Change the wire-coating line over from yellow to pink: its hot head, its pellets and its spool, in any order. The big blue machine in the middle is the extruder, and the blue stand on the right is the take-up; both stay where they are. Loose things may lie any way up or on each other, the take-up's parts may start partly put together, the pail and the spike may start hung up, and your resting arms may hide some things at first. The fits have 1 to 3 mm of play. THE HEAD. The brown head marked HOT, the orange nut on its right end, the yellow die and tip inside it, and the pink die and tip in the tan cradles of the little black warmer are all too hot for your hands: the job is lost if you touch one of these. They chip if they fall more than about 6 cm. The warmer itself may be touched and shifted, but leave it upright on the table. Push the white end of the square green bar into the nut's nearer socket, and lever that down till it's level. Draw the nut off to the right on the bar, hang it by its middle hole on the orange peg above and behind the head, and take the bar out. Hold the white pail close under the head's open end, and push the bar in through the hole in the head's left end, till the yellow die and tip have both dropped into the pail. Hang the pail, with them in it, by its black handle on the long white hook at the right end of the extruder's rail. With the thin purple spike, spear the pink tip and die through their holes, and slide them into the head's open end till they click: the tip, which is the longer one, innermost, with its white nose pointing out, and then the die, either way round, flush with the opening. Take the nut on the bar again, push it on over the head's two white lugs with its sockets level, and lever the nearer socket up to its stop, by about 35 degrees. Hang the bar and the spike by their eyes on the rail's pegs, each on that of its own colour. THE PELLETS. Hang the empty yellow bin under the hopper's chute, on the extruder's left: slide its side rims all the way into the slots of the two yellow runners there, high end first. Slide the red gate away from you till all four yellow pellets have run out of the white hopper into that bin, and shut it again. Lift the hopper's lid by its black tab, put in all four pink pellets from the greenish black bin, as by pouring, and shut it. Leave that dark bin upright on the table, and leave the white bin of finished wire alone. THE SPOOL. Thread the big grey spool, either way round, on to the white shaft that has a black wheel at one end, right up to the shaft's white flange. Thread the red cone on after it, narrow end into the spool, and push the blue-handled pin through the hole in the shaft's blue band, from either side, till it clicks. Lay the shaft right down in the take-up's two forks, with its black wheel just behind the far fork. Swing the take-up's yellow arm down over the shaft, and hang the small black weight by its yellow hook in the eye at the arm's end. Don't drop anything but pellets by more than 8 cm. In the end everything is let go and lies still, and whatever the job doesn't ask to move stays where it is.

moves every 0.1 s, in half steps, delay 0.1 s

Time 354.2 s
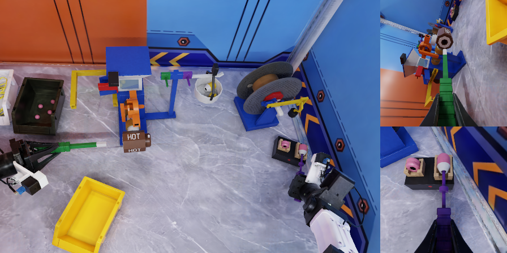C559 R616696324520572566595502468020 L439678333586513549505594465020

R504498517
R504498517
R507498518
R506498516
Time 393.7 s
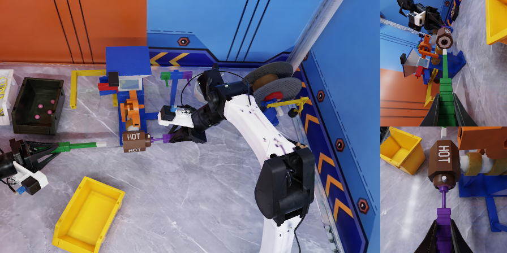C559 R513678344435575489486503599020 L439678333586513549505594465020

R496504501
R496504501
R496504501500500503521
R494504500500500503521
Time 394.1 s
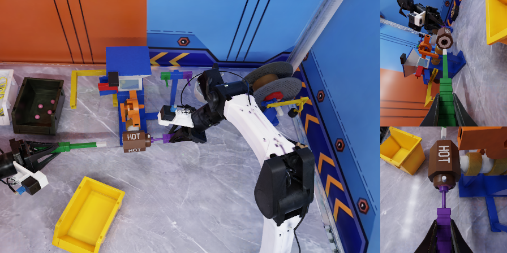C559 R512678344434574489486503599024 L439678333586513549505594465020

R497504500500500503516
R513506502
R518510503497504497500
R518510503496506495500
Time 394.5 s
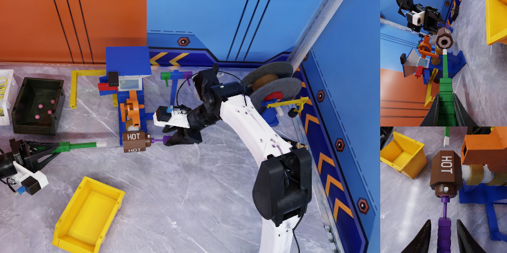C559 R509677343432573488483501599039 L439678333586513549505594465020

R517510501496504495500
R513508500
R507508496
R505508496
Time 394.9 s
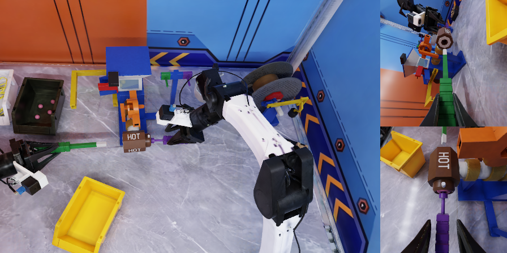C559 R511677344432573489485501599039 L439678333586513549505594465020

R505506496
R504504499
R503502500
hold
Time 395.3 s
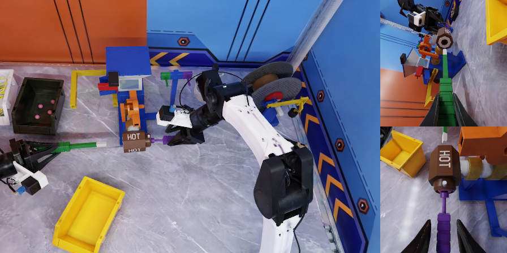C559 R511678343433573488485503599039 L439678333586513549505594465020

hold
hold
hold
hold
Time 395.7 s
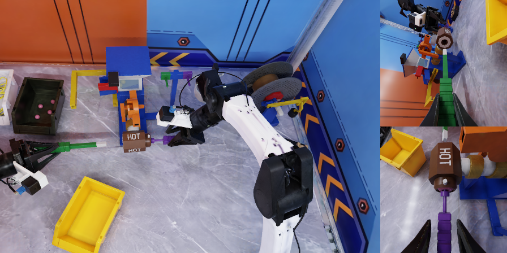C559 R512678343433574488485503599039 L439678333586513549505594465020

hold
R517466504503502500500
R535436510506504500500
R540436482505512493500
R536446456504516489500
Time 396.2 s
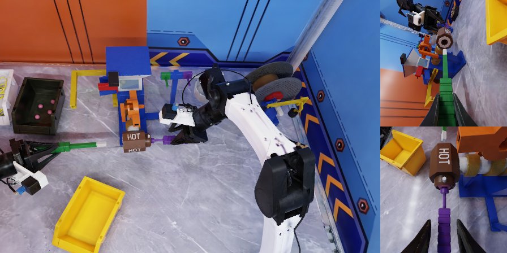C559 R515675345434574490488503599039 L439678333586513549505594465020

R524464437500516487500
R510466457477544488500
R500474482452572491500
R496484493430596492500
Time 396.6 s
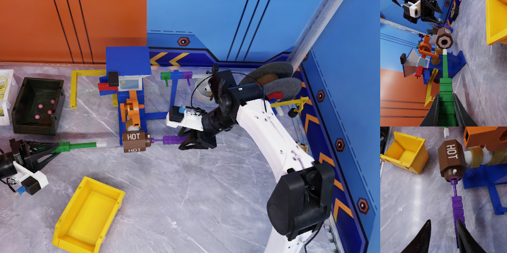C559 R519671338438578492506514599040 L439678333586513549505594465020

R496488495417608493500
R496486495414614492500
R496484495411618492500
R496484495410620494500
